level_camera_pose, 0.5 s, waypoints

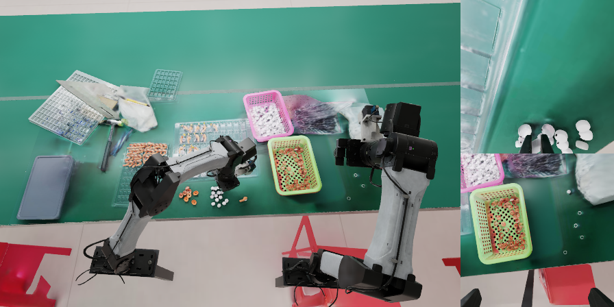R 333 655 341, 2 89 45, 100 1 -7, 95. L -27 943 361, -10 99 -6, 44 -1 -90, 10. Camera 976, 0 89 46, 100 0 0
R583664335502589545600501493095 L493736340490599494544499410010

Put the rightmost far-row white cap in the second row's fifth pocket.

L494732341492600496544499410006
